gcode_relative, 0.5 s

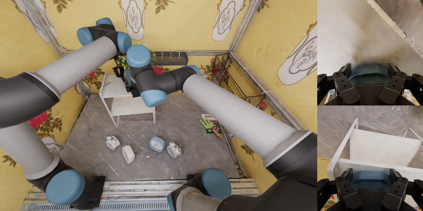R 414 25 360, 42 12 -90, -26 96 0, 69. L 529 94 358, -30 -32 -90, 73 -68 0, 70. Camera -65 -63 799, 65 -2 -76, -2 -100 1

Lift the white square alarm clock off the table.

T1 G91 G1 X-10.9 Y-2.8 Z18.6 A0.0 B0.0 C0.0 S69.3
T2 G91 G1 X6.7 Y7.9 Z18.2 A0.0 B0.0 C0.0 S70.0
